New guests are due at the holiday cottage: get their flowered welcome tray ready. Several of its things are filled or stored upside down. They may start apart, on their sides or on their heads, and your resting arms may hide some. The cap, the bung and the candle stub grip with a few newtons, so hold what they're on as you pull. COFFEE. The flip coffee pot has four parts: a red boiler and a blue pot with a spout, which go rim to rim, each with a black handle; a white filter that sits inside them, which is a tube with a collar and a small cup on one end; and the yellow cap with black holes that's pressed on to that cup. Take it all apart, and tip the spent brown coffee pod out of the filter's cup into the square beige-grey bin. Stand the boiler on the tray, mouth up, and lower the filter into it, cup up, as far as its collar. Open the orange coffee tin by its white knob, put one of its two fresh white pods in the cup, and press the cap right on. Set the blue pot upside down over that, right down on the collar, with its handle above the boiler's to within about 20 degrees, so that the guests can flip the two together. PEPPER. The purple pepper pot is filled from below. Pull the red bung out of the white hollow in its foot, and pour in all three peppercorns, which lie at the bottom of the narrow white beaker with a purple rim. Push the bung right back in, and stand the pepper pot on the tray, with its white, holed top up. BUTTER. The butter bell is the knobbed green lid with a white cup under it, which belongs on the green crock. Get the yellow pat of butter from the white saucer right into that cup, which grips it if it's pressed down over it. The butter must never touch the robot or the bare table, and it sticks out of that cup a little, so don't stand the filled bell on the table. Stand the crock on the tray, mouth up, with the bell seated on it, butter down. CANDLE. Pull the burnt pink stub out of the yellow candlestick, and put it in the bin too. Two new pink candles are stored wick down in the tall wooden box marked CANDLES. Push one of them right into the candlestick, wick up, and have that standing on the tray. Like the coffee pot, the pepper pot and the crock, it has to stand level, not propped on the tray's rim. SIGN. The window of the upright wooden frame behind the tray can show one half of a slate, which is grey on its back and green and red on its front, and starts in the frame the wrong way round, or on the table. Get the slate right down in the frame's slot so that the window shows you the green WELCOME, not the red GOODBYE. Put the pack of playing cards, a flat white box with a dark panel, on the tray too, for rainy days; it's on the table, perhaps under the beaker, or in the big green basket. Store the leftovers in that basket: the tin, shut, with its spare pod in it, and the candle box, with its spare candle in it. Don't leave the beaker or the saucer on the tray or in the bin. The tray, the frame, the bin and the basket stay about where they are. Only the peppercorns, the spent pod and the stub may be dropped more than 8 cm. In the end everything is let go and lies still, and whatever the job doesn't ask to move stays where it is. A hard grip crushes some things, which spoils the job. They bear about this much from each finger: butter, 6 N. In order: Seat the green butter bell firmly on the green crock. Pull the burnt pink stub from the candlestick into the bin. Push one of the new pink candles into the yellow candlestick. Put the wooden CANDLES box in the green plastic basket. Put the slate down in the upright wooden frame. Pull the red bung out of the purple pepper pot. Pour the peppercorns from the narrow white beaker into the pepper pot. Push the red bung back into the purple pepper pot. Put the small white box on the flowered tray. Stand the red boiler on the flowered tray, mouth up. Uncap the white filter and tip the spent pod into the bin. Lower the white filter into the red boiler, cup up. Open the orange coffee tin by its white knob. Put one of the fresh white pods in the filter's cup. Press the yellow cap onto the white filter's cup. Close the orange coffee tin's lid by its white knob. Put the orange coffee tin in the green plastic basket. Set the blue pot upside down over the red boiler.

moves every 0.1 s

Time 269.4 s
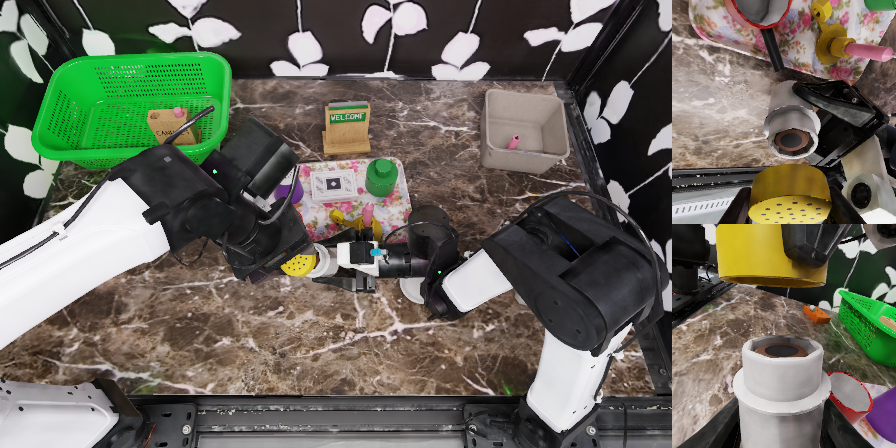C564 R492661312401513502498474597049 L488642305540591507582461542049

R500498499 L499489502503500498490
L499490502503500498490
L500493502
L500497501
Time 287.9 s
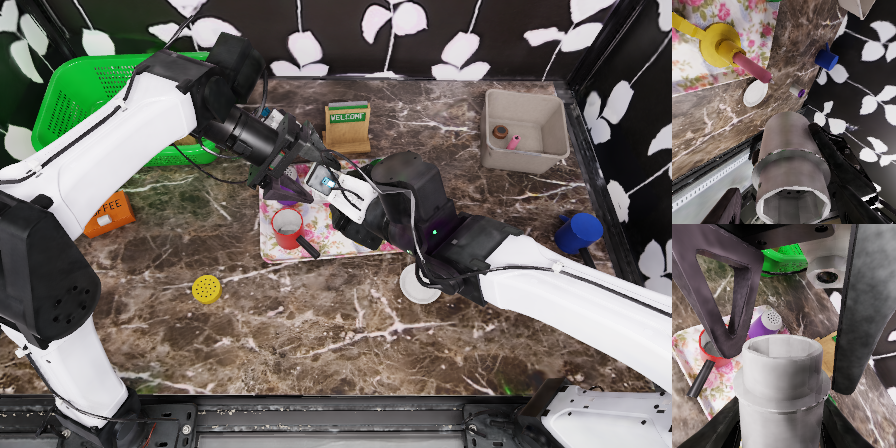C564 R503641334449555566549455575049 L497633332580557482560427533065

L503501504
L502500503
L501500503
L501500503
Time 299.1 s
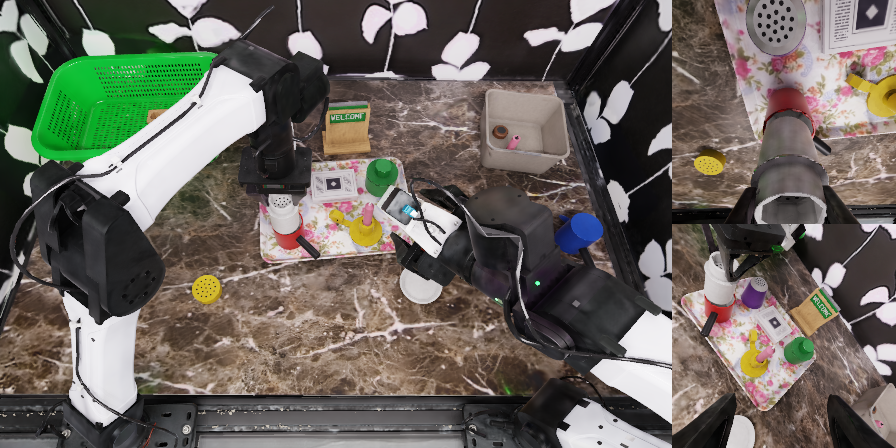C564 R527632319457555571556455569065 L479651335500600493600500498043

L502499502
L501498501
L501498501
hold
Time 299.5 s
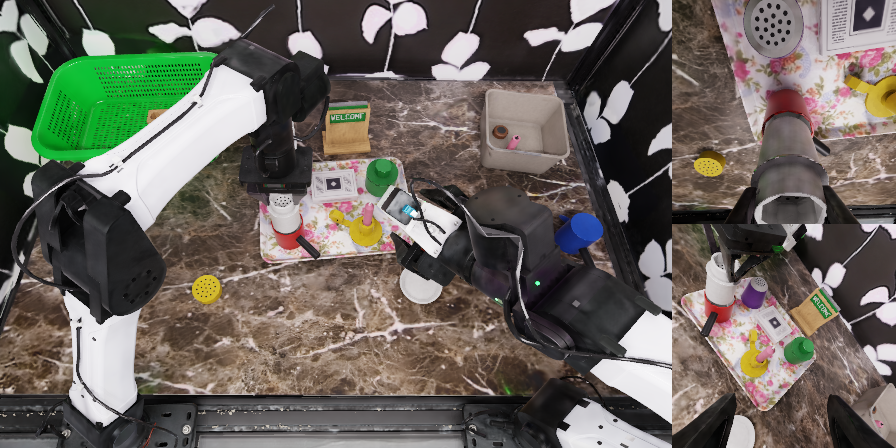C564 R527632319457555571556455569065 L479651335500600494600500498043

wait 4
L500501499
L500502500
L500503500499500501490
L500504499
L500505499
L499506499
L499508499
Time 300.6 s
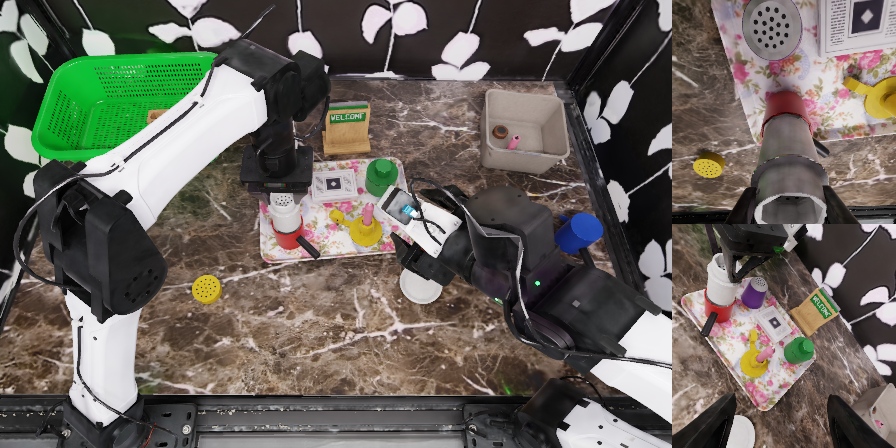C564 R527632319457555571556455569065 L480651335500600494600499498043

L499510498
L500514496500500501490
L500517494501500501490
L500519496
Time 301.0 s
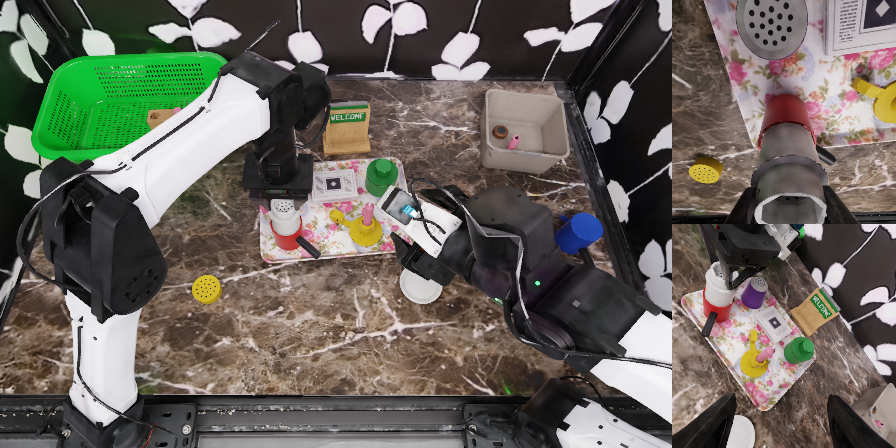C564 R527632319457555571556455569065 L479657335499600492600501497043

L501516498503499499490
L502508500504499499490
L501511501503499499490
L501511500
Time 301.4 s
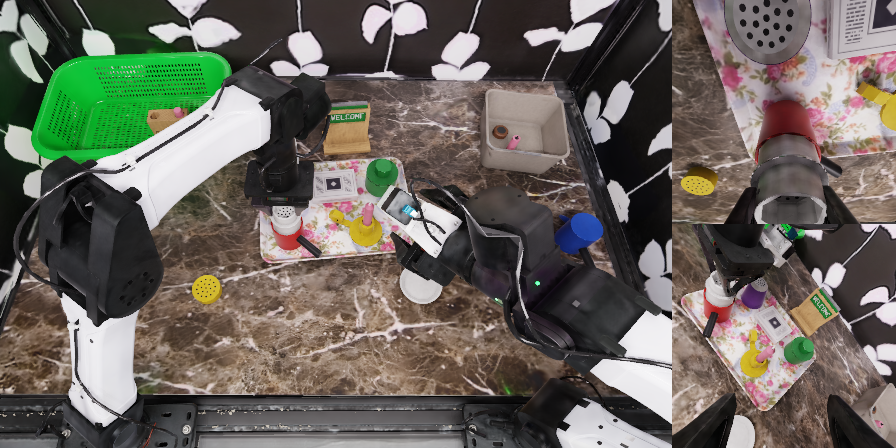C564 R527632319457555571556455569065 L480661335500600494600500497043

L500510499
L499509499
L498508498
L498506497
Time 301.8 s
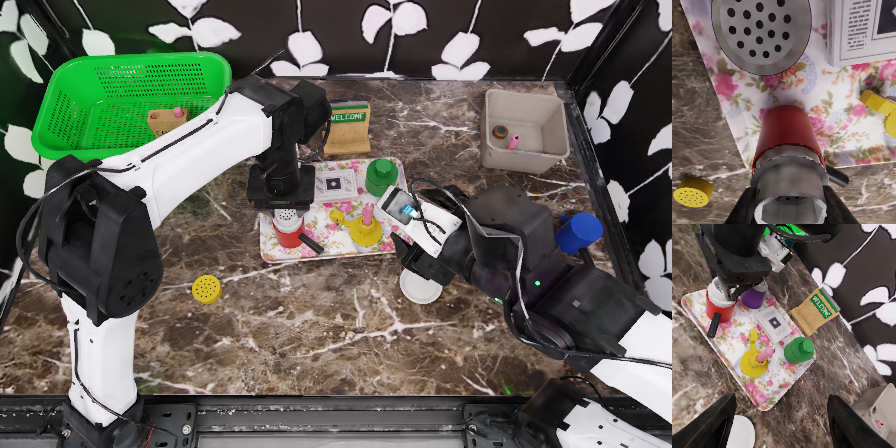C564 R527632319457555571556455569065 L480664335501600496600499497043

L497507497
L497507497
L497505496
L497503496
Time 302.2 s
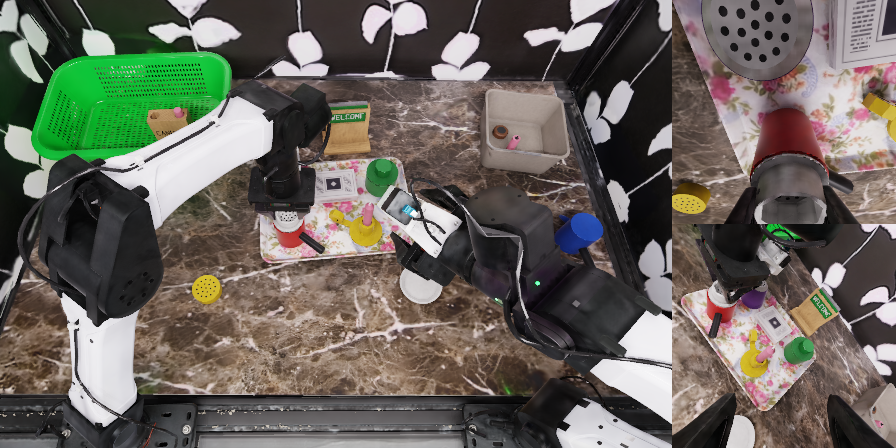C564 R527632319457555571556455569065 L480665336501600496600499497043

L497502496
L497501496
L497501496
L497500496
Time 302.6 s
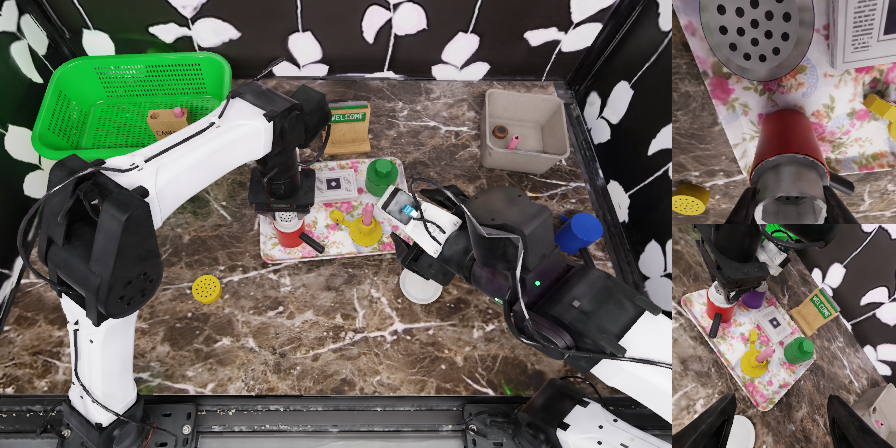C564 R527632319457555571556455569065 L480666336501600496600499497043

L497500496
L497500497
L497500497
L498500497
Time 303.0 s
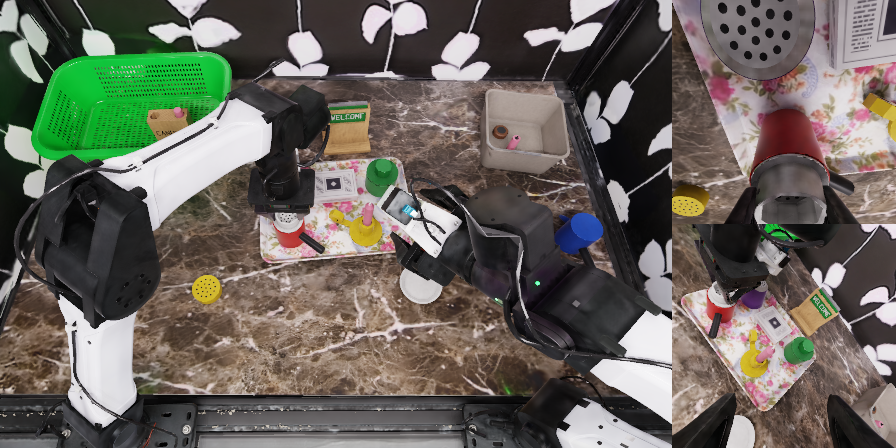C564 R526632319457555571556455569065 L480666335501600497600499498043

L498500497
L498500497
L497500497
L498500497
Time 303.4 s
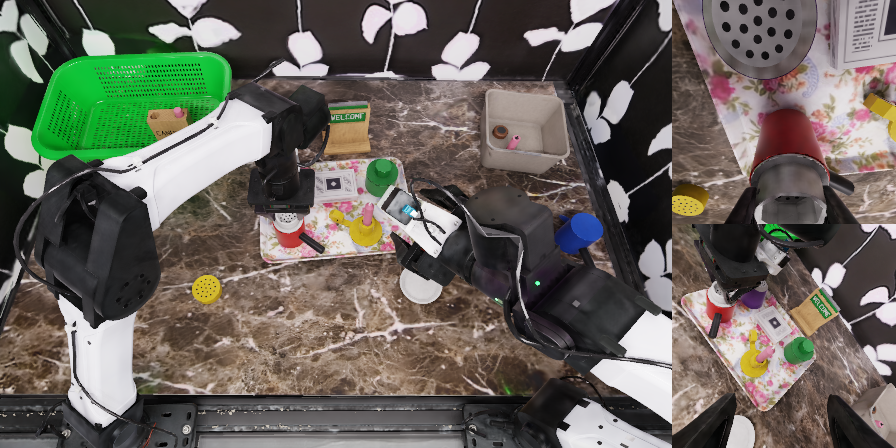C564 R526632319457555571556455569065 L480666335501600496600499498043

L498500497
L498500498
L498500498
hold
hold
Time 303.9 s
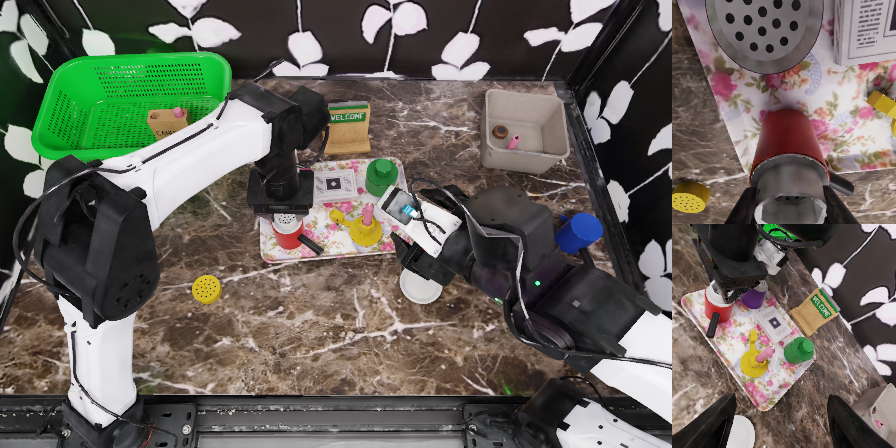C564 R526632319457555571556455569065 L480666335501600496600499498043

hold
hold
L500500500500500500518
L500500500500500500518
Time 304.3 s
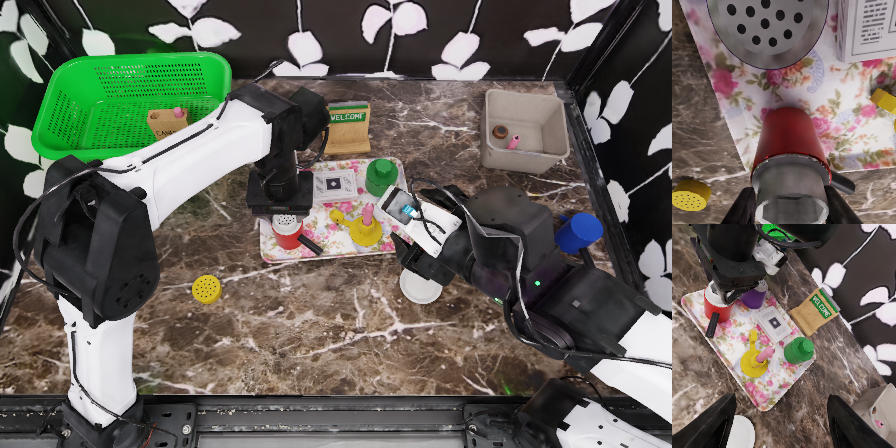C564 R526632319457555571556455569065 L479666334499600494600500498052

L501500502500500500513
L504498507503500498500
L505498508503500498500
L506498508503500498500
L506498508503500498500
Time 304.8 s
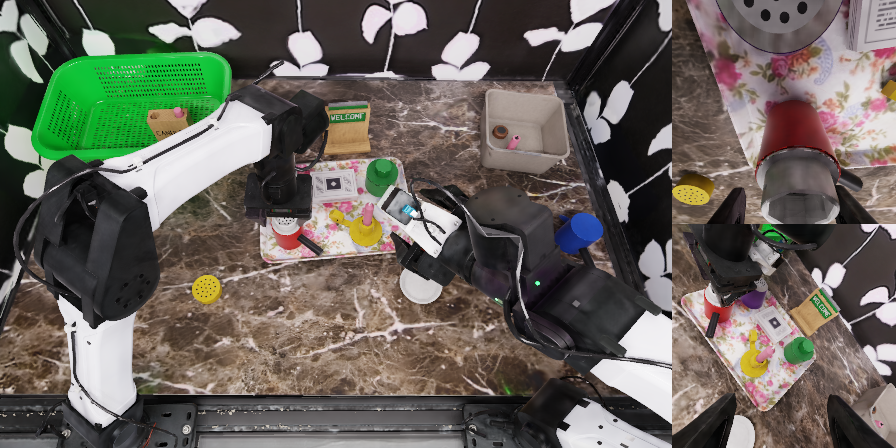C564 R526632319457555571556455569065 L478666333499600493600501498059

L505498508503500498500
L503493506503500498500
L502488504
L501475503
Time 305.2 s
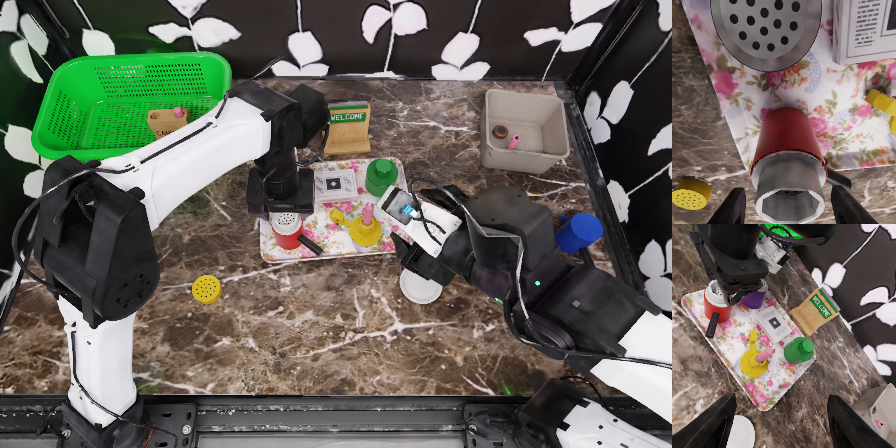C564 R526632319457555571556455569065 L480664335501600496600499498059

L500464501
L490463497499499501500
L479468493497498503500
L465481490495497504483
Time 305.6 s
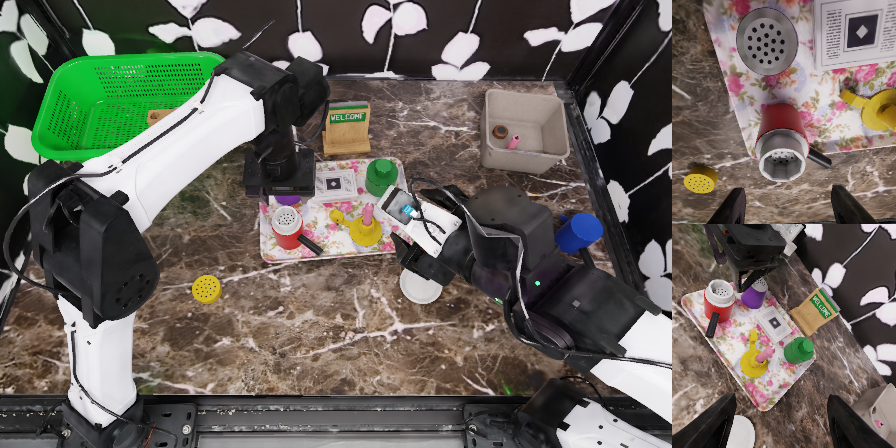C564 R526632319457555571556455569065 L479654337502600498600498499055

L454487493497495503483
L449491495499494501491
L449497495499494501500
L454501498501495501500
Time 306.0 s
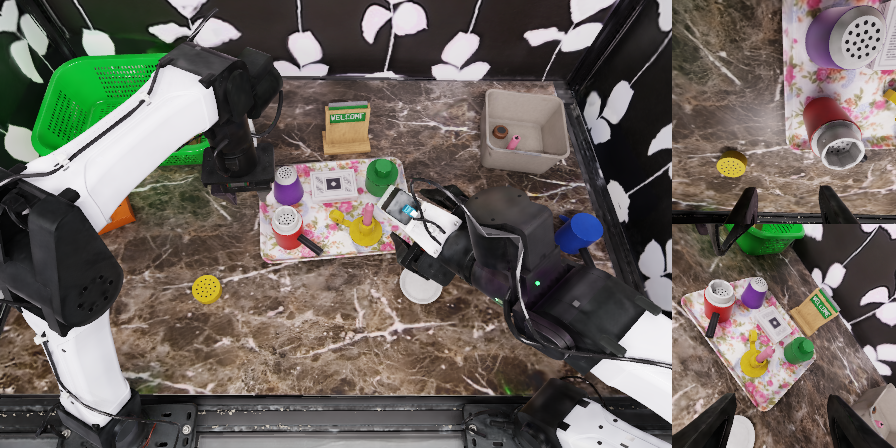C564 R526632319457555571556455569065 L464652336501600496600499509043

L456504501501496500500
L456505501501496500500
L456504502502496500500
L457504501503497500500
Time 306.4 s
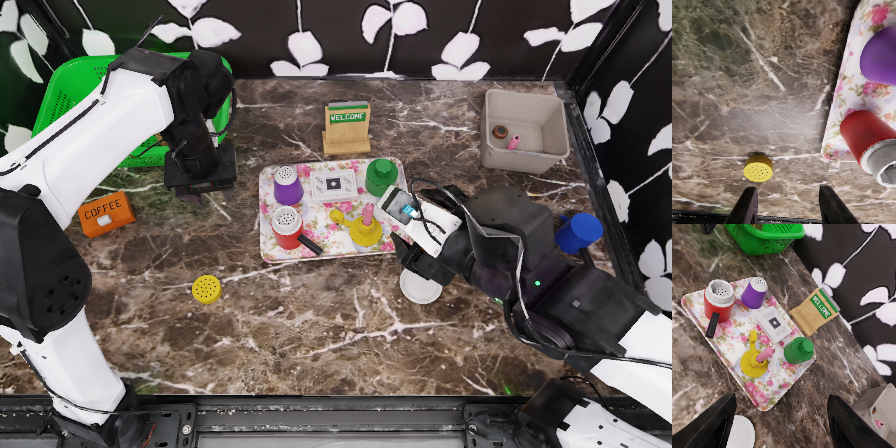C564 R526632319457555571556455569065 L450654337501600496598500518043

L457504501503497500500
L457504501502497500500
L456505502502496501500
L457506501502497501500
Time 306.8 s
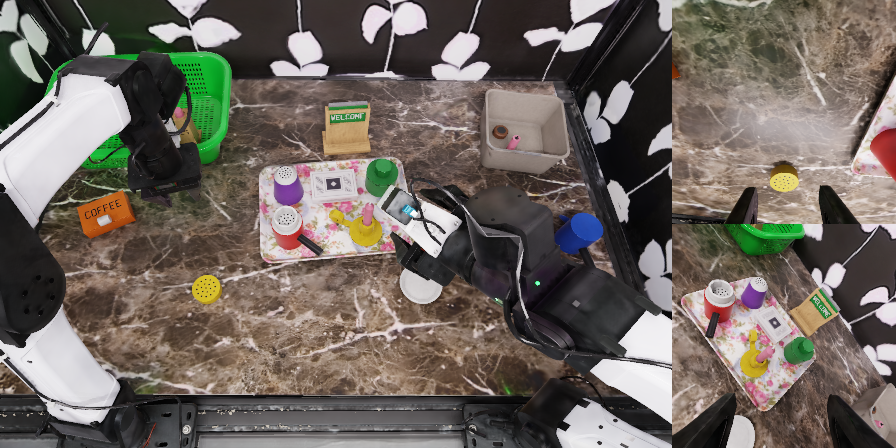C564 R526632319457555571556455569065 L435656338502600497597499525043

L457506500502497501500
L457506500502497500500
L457506500502497500500
L458507500502497500500
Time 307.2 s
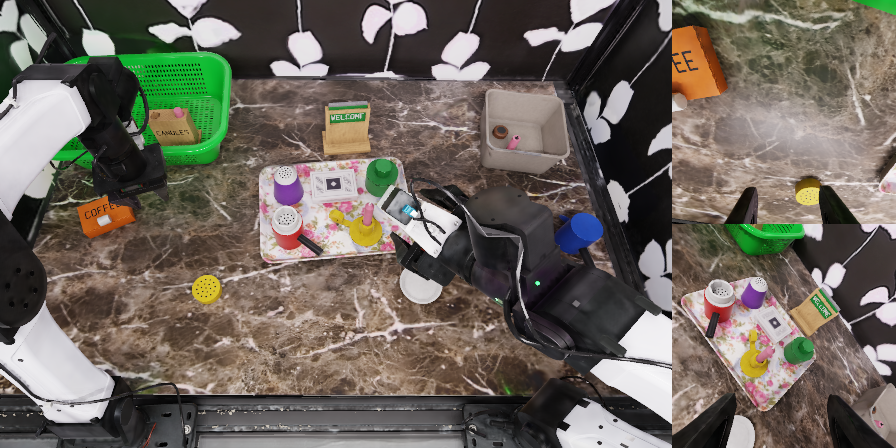C564 R526632319457555571556455569065 L421659339502600498594499533043

L459508500502497500500
L459509500501497500500
L460512499501497500500
L474511498
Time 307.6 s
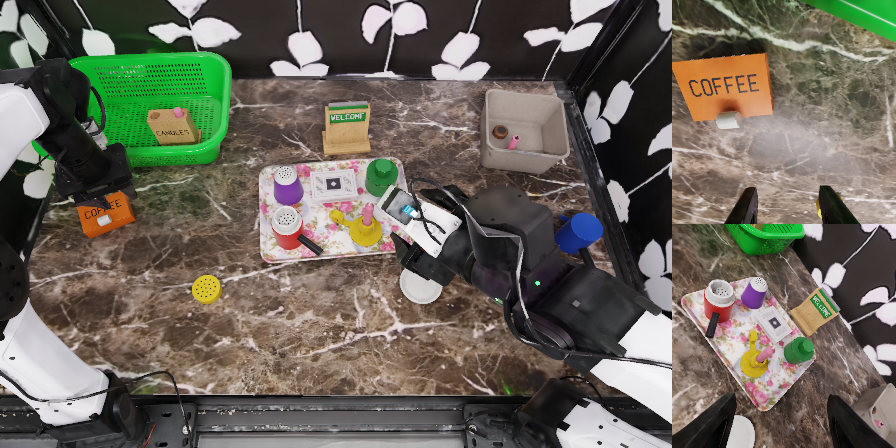C564 R526632319457555571556455569065 L407659340501600502592498540043

L477514498499500499500
L480517498498500499500
L479518498497499499500
L483517498497499499500
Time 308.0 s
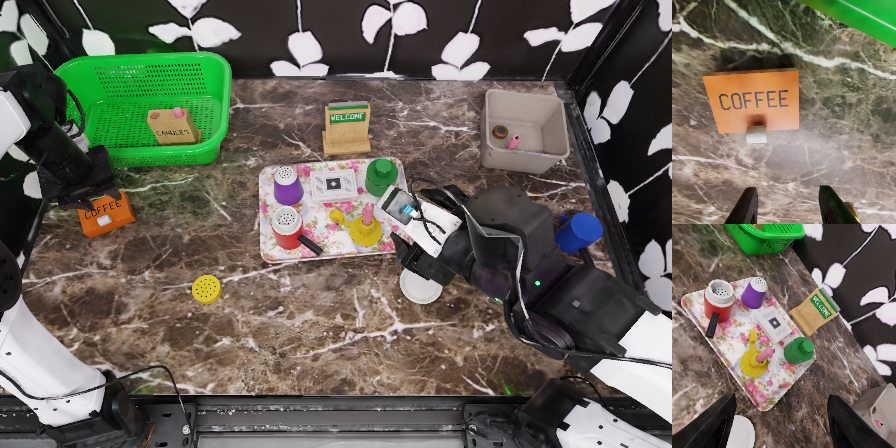C564 R526632319457555571556455569065 L400662340501600502591499542043

L487514498
L489512499499501499500
L488511499
L489511499499500499500
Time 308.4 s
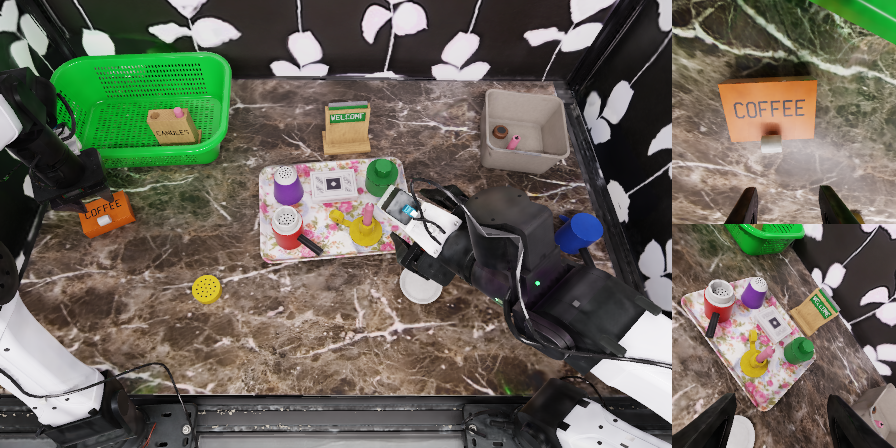C564 R526632319457555571556455569065 L396663340500600503590499544043

L491512499
L492511499498500498500
L491511499
L492509500
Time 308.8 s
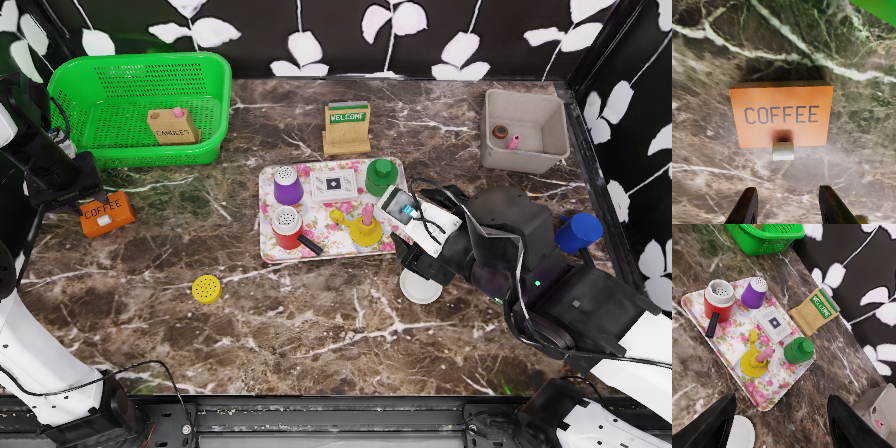C564 R526632319457555571556455569065 L394665340501600501589499545043

L495507501
L498505502
L499504501
L499504501
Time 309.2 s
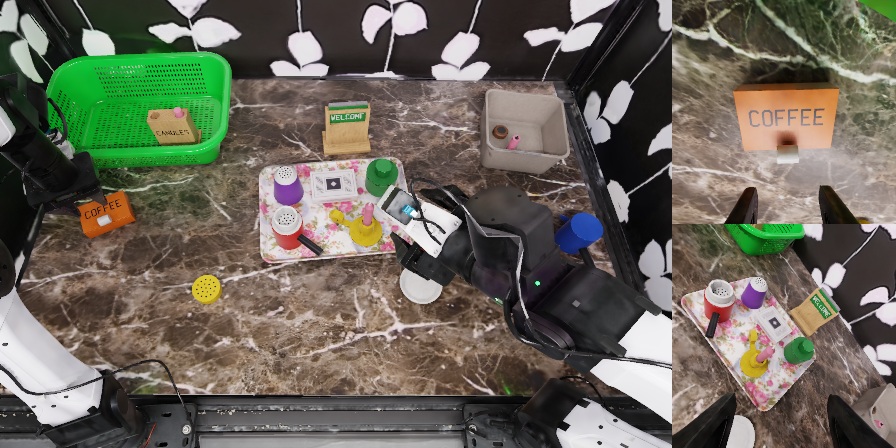C564 R526632319457555571556455569065 L393666340501600501589499545043

L499504501
L499504500
L500503500
hold
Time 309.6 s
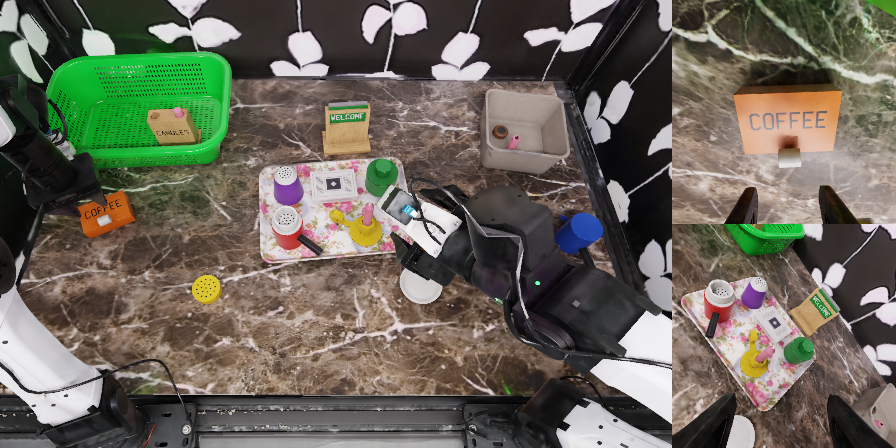C564 R526632319457555571556455569065 L392667340501600501590499544043

hold
hold
L502509500
L502515500500499501500
L503516499
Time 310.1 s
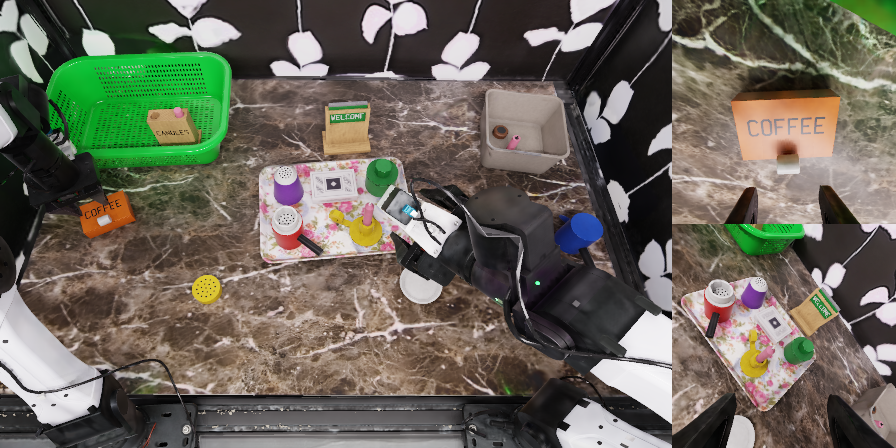C564 R526632319457555571556455569065 L392668341501600502590498544043

L504518496
L503516497
L503516497
L503515497
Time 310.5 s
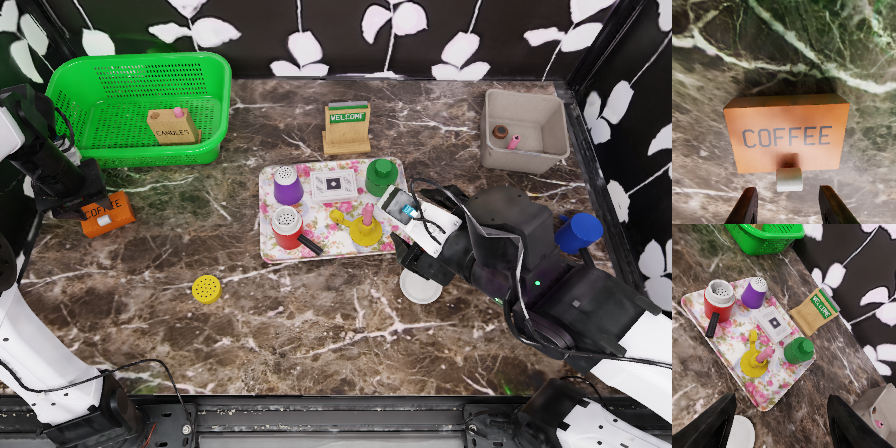C564 R526632319457555571556455569065 L392672341501600502590498544043

L503512497
L503511496
L504513495
L504515494497500500500
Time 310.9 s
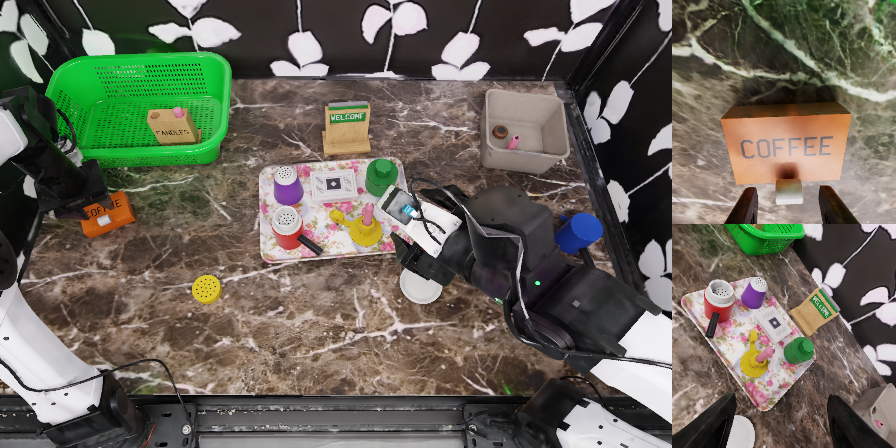C564 R526632319457555571556455569065 L392673342500600505590498544043

L505514492496499500500
L505513490495499499500
L506513489495499499500
L506513489495499499500
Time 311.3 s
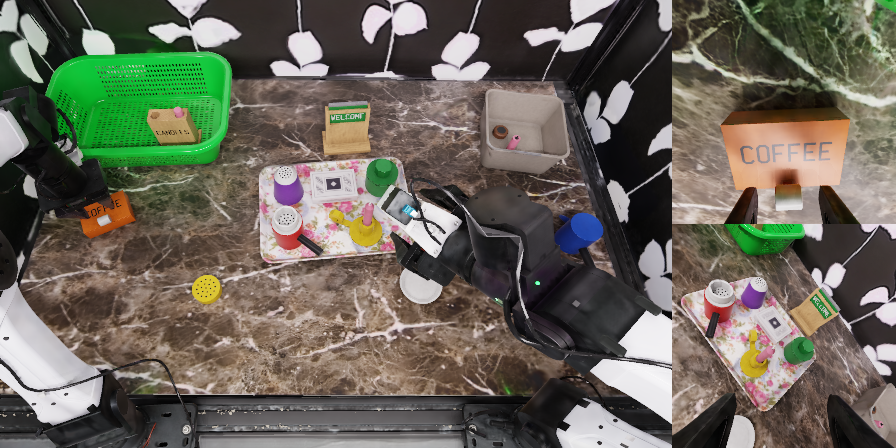C564 R526632319457555571556455569065 L392673343500600506590498544043

L506513489494500499500
L506512488494500499500
L506512487494499499500
L505511487494499498500
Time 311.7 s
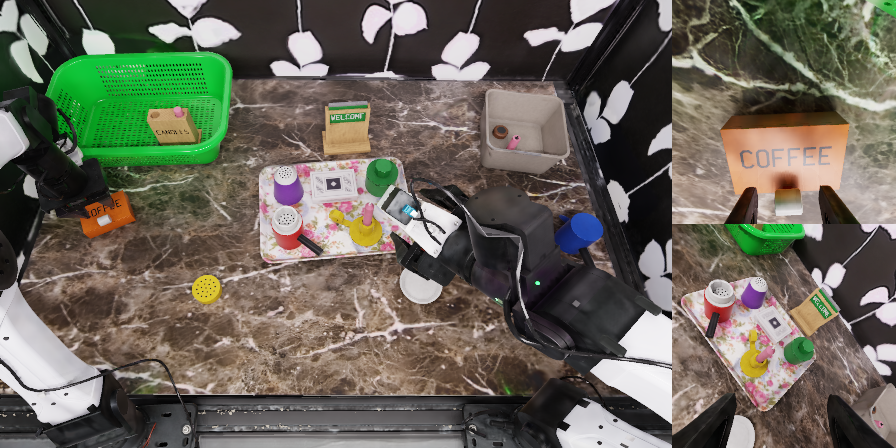C564 R526632319457555571556455569065 L391674344499600507590498544043

L506511486493499498500
L506511485493499498500
L506511485493499498500
L506511485493499498500
L506511485493499498500
L506511485493499498500
L503502491496499499500
L501493497499500500500
L501485497
L502477496
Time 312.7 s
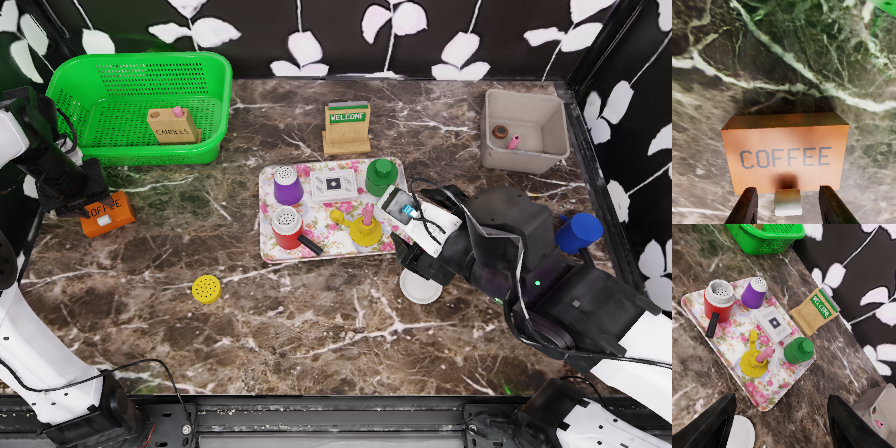C564 R526632319457555571556455569065 L392673343499600506590498544043

L502470495
L501465498500499500500
L501471498500499500500
L502478497
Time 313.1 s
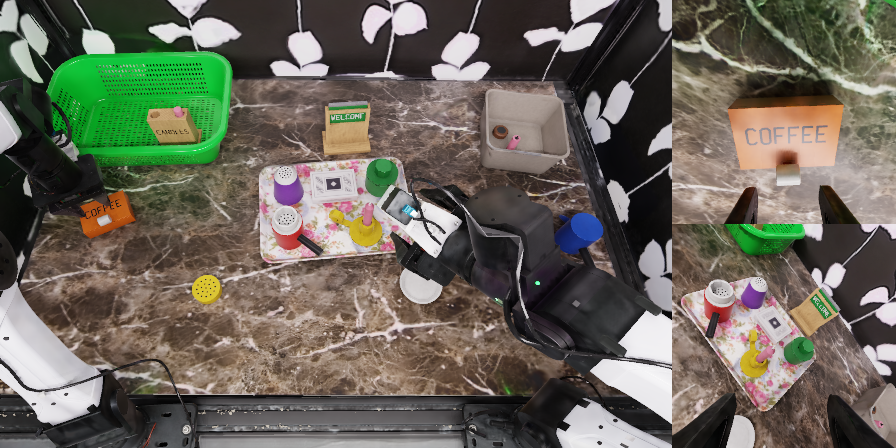C564 R526632319457555571556455569065 L392669342501600502590498544043

L503486495500500500500
L503489495499500500500
L503491495
L503492496500499501500
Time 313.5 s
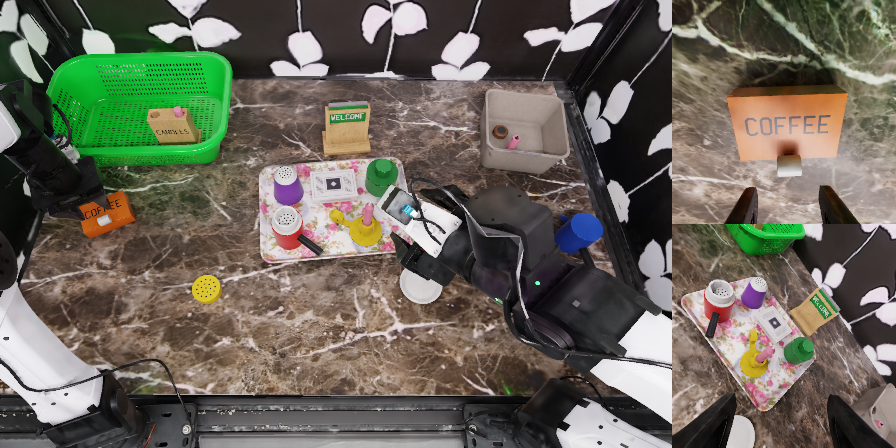C564 R526632319457555571556455569065 L393669340502600499590499544043

L502492498
L501491498
L501491499
L501490500
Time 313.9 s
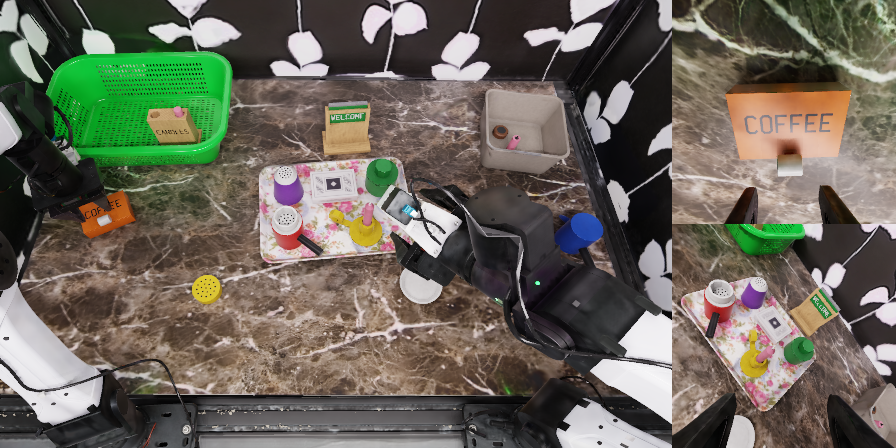C564 R526632319457555571556455569065 L393670339502600498589499545043

L500490500
L500490501
L500490501
L500490501
L499491501
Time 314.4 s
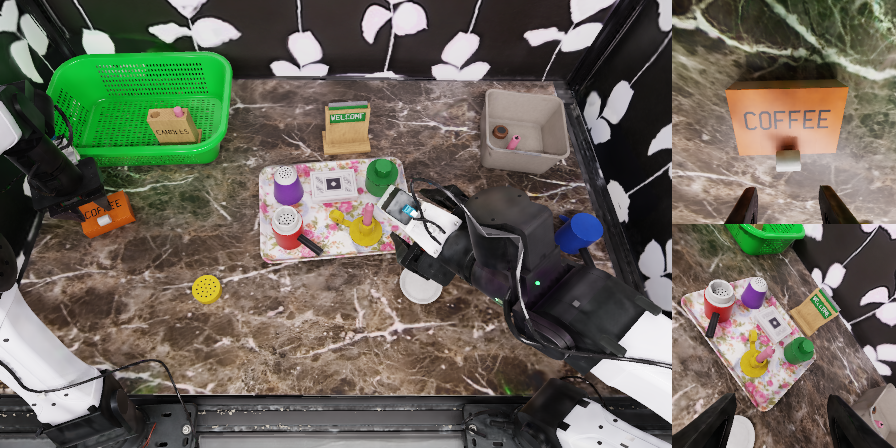C564 R526632319457555571556455569065 L393668339502600499589499545043

L499494501
L499498501
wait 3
L500508501
L500514501500501500500
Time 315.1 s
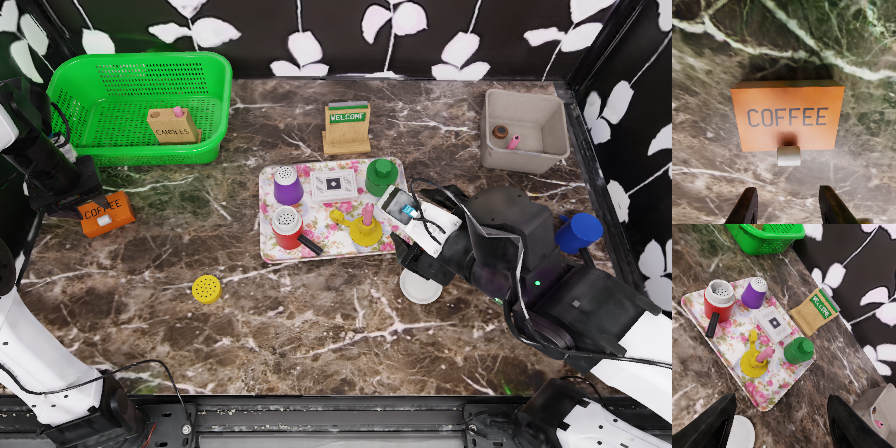C564 R526632319457555571556455569065 L393668339501600500589499545043

L500517501
L499519501
L498519502
L498519502
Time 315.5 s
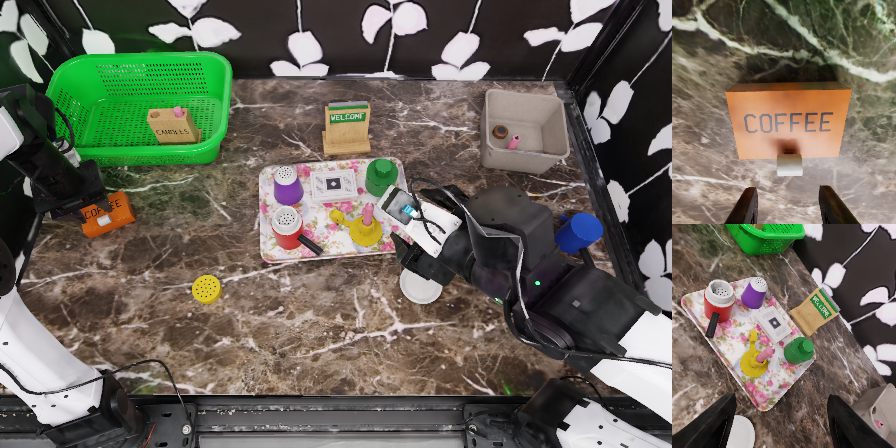C564 R526632319457555571556455569065 L393670339501600501589499545043

L497519501
L498520501
L499521501
L500522500
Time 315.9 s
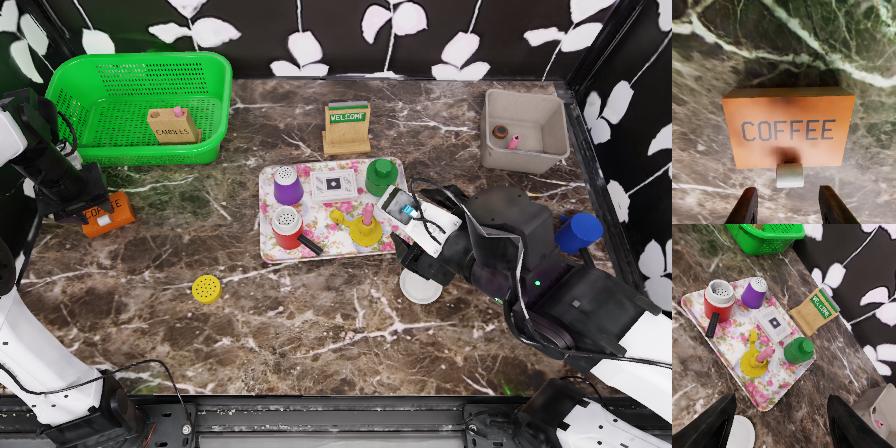C564 R526632319457555571556455569065 L393672339500600502589499545043

L499520500
L499517500
L499514500
L500513499
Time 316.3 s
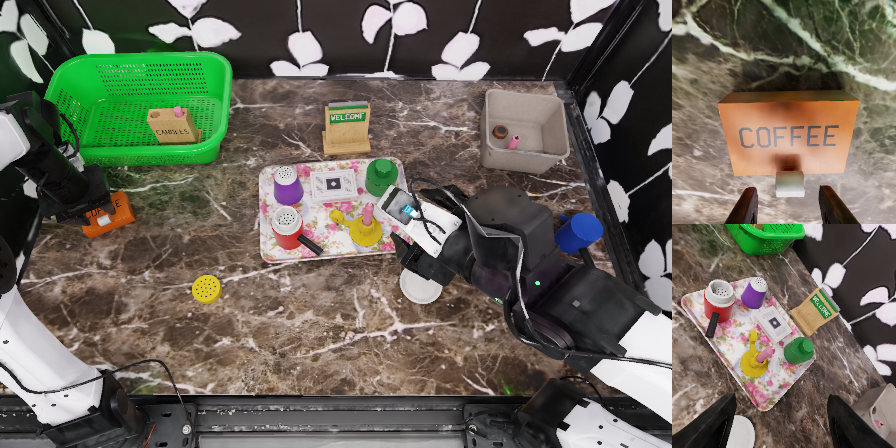C564 R526632319457555571556455569065 L393674340500600502589499545043

L500513499497501499500
L500512499497501499500
L500508499
L500502500
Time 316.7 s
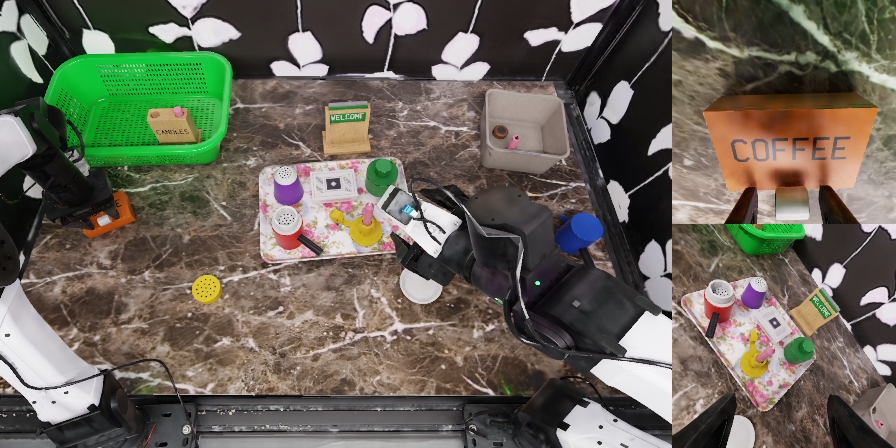C564 R526632319457555571556455569065 L393677339501600499589500545043

hold
hold
L500499501501500500467
L500499501501500500467
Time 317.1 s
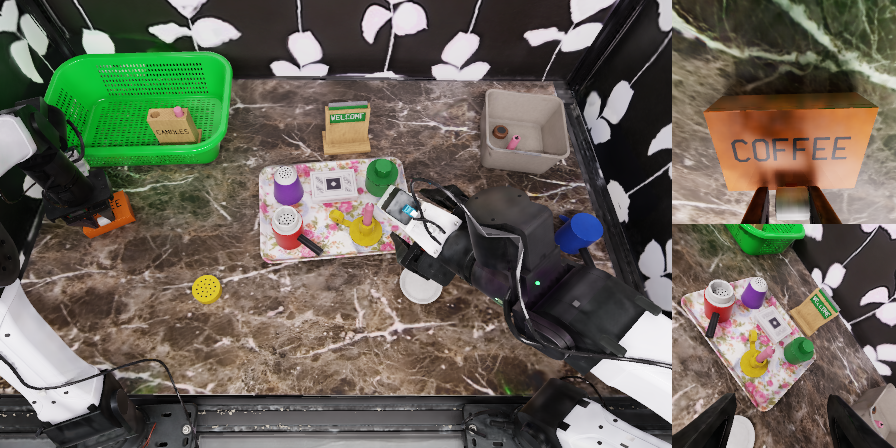C564 R526632319457555571556455569065 L393677339501600499590500545023

L500499501501500500482
L500499501501500500490
L500499500501500500490
L500499500500500499490
L504500495
L507501490499500499490
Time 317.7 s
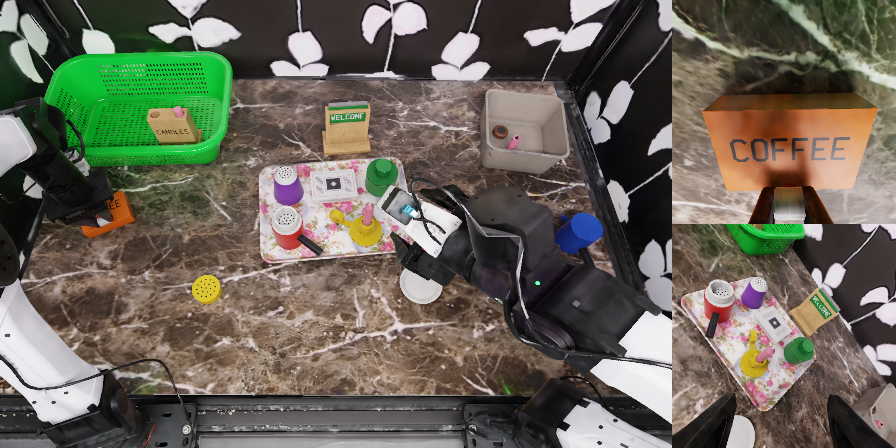C564 R526632319457555571556455569065 L393677339501600500590500544020

L509502486
L510501482
L511501478496499499490
L512501476496499499490
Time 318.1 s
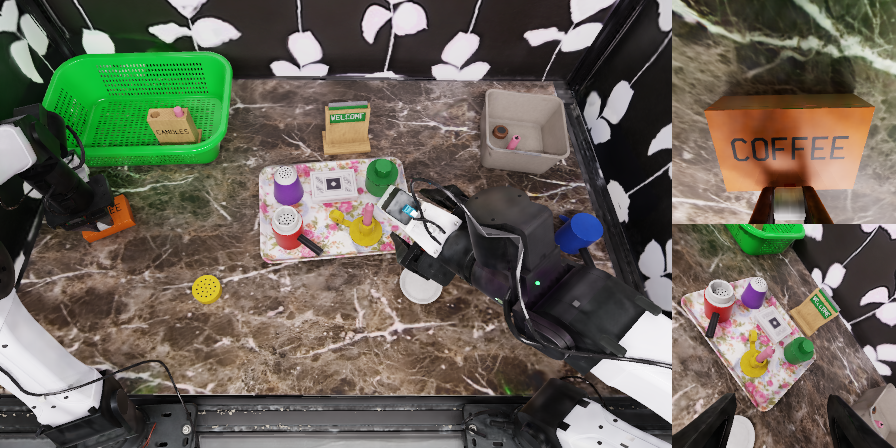C564 R526632319457555571556455569065 L394677336499600502590500544020

L512501478495499498490
L512501479495499498490
L510501482496498498490
L509501482496498498490
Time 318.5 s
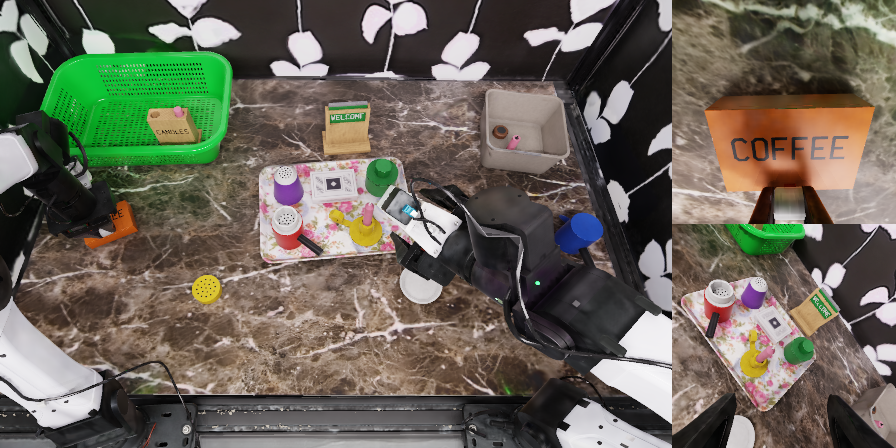C564 R526632319457555571556455569065 L396677333499600502590500544020

L508497486496498498490
L506492490496498498490
L503486493496498499490
L501481495497498499490
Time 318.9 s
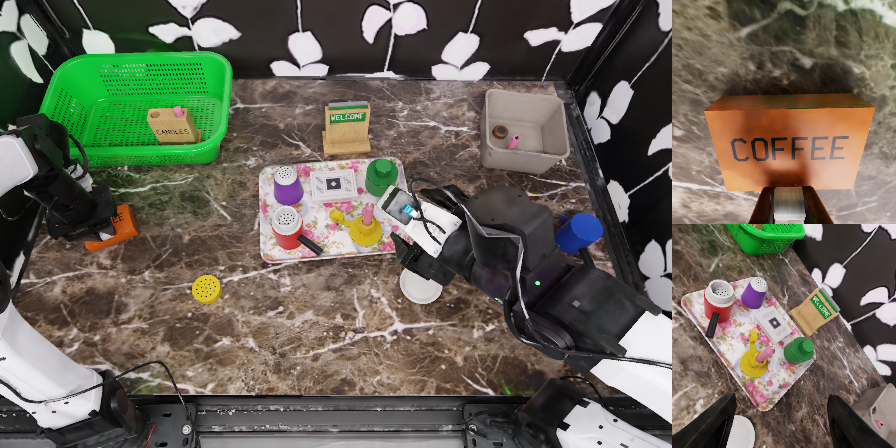C564 R526632319457555571556455569065 L396677332500600501590500544020

L499476500
L497473505500498500490
L496473508501499500490
L495475510501499501490
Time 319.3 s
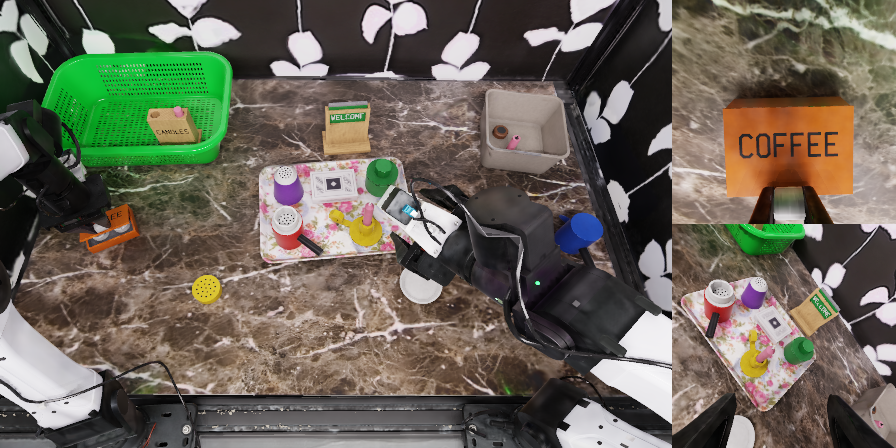C564 R526632319457555571556455569065 L396671334500600501590499544020

L495478511501499501490
L494481511
L493485511500499500490
L492489512
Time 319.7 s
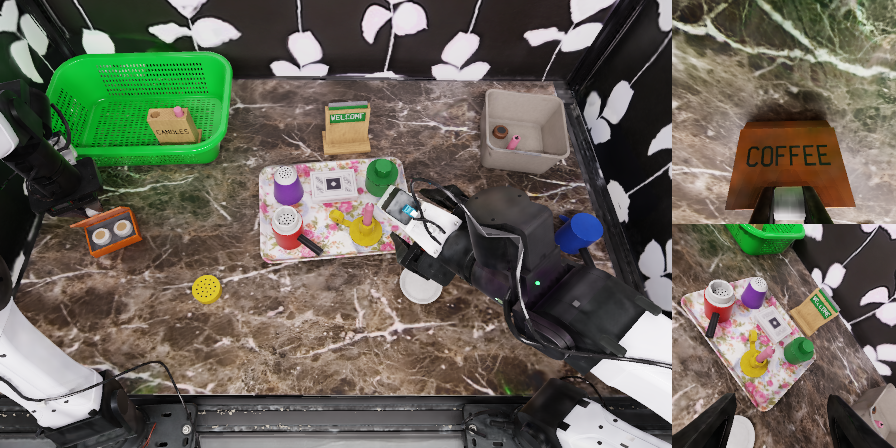C564 R526632319457555571556455569065 L394666339499600505590499544020

L491492513499499500490
L490493515
L489495516501498501490
L489496517
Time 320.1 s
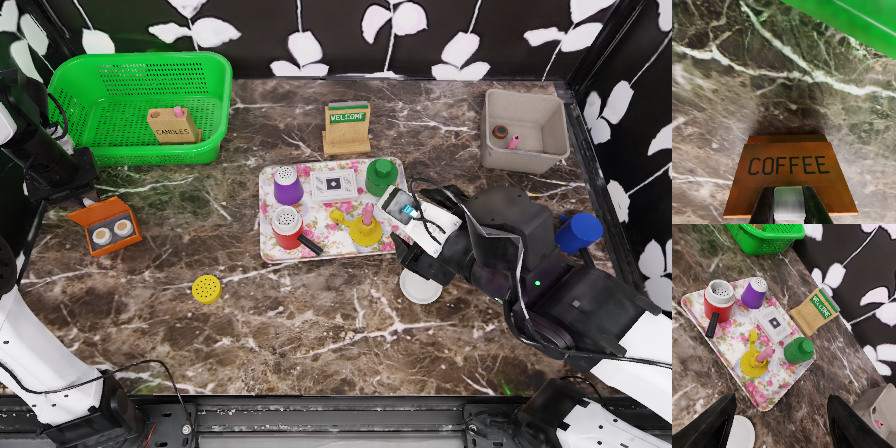C564 R526632319457555571556455569065 L392666343499600504590499544020

L490496512
L490498512
L491499510
L491500511501499501490
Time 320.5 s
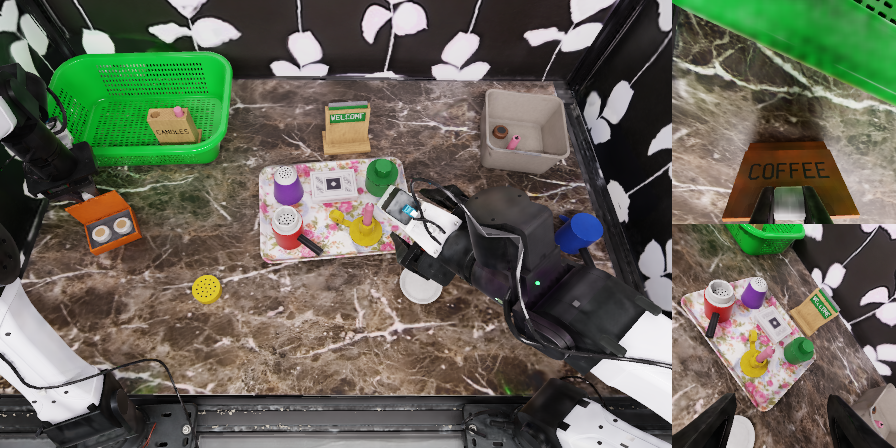C564 R526632319457555571556455569065 L390666346498600505590499544020

L491501510
L491503509
L490504511502498501490
L490506512502498501490
